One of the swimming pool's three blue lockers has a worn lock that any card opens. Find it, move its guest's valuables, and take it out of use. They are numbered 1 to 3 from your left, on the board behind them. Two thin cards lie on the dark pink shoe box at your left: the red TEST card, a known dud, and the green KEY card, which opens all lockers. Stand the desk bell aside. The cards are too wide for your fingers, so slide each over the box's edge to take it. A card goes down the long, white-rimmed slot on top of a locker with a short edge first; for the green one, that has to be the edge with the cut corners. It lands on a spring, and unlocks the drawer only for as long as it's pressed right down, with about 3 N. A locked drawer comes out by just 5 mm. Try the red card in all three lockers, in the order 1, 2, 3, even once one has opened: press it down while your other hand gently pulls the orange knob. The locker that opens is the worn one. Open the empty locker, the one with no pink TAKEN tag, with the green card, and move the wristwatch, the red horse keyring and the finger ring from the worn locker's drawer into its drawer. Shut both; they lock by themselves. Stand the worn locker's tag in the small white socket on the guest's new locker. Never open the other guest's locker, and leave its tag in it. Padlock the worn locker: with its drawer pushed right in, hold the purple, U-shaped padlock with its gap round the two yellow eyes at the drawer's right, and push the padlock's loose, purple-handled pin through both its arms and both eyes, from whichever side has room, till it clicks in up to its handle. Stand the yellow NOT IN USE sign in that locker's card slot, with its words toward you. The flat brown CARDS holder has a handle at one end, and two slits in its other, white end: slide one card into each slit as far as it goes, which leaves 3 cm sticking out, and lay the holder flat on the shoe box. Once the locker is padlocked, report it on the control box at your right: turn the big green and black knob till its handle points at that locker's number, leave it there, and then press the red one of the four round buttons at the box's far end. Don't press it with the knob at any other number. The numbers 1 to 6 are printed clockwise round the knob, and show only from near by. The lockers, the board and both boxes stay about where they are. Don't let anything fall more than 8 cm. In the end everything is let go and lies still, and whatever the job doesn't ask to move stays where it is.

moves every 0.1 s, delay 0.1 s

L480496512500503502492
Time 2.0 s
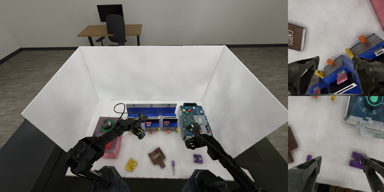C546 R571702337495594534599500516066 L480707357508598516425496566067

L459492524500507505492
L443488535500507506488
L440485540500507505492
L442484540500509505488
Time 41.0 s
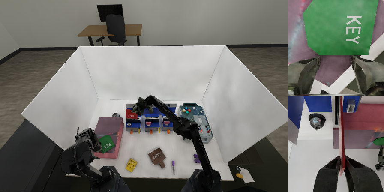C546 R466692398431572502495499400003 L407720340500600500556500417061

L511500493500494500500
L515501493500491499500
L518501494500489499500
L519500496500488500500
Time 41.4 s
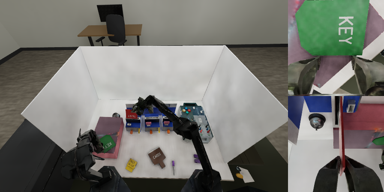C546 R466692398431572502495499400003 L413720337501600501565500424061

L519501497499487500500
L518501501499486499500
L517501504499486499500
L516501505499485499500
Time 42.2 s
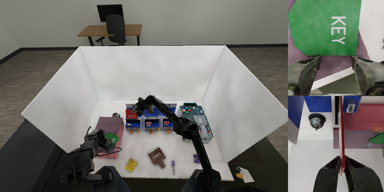C546 R466692398431572502495499400003 L424720338500600500586500449061

L500500500500500500500
L500500500500500500500
L491500499
L491500498
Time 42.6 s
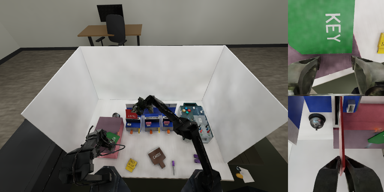C546 R466692398431572502495499400003 L426720339501600500590499456061

L493500497
L496500499
L497500498
L496500499
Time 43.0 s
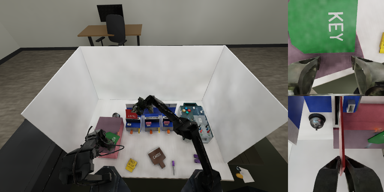C546 R466692398431572502495499400003 L425720338501600500590499456061

L497500499
L498500499
hold
hold
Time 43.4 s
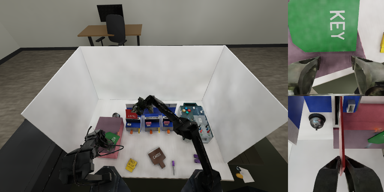C546 R466692398431572502495499400003 L424720338501600499590499456061

hold
L499500502500498500500
L497500506500496500500
L499500508500494500500
L501500509501493500500
L504499510501493500500
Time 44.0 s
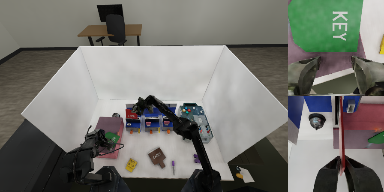C546 R466692398431572502495499400003 L424720339501600499592499462061

L507499510501493500500
L508499511501493500500
L508499511501493500500
L509499512502492499500
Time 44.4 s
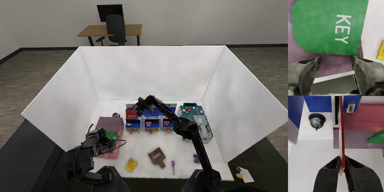C546 R466692398431572502495499400003 L425720340500600498595499470061

L510500512502491499500
L508499511502494500500
L506500509501496500500
L504500507
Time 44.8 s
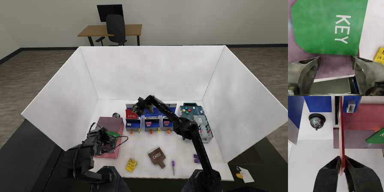C546 R466692398431572502495499400003 L427720342500600499598499479061

L503499506
L503499506
L503500505
L503485500
L501469495
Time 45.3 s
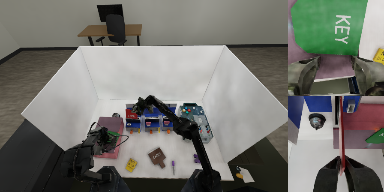C546 R466692398431572502495499400003 L427719342501600498598499480061

L505473499502518502500
L510485505502535503500
L513493509502545505500
L514495510502547505500
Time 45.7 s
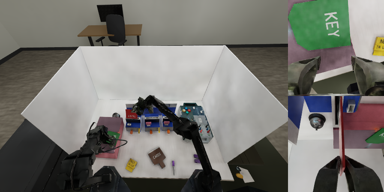C546 R466692398431572502495499400003 L430713341498600499585501447061

L514496512503548505500
L514496511502548506500
L514496510502547506500
L515497510501547506500
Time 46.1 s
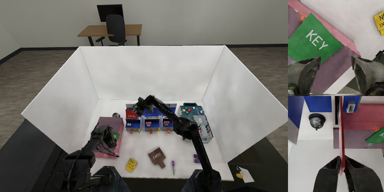C546 R466692398431572502495499400003 L434713343493600503539506408061

L514497510501547507500
L515497509500548507500
L515497510500548507500
L515497510500548508500
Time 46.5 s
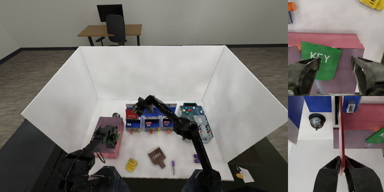C546 R466692398431572502495499400003 L438712346489599508479505402061

L515497511500547508500
L515497510500547508500
L515498510499547509500
L515498510499547509500
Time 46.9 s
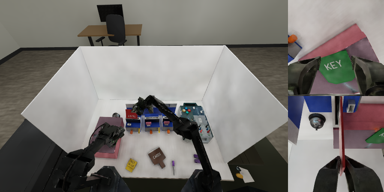C546 R466692398431572502495499400003 L442712347486598513432500426061

L516499510499547510500
L515498511499547510500
L516499511498547511500
L515500512498546511500
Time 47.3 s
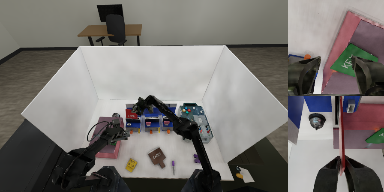C546 R466692398431572502495499400003 L446712350483597519402486485061

L515500513498546511500
L515500514498546511500
L515500515497546512500
L515500515497546512500
